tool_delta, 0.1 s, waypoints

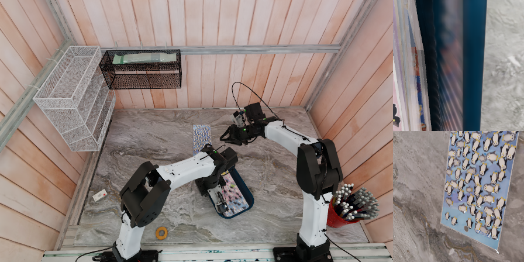R 122 757 562, -70 69 21, 72 69 12, 30. L 46 807 339, -2 100 0, -90 -2 -43, 27. Camera 874, 0 78 63, 100 1 0

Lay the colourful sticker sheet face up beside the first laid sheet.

R445504471483496485501 L500500500499500501499
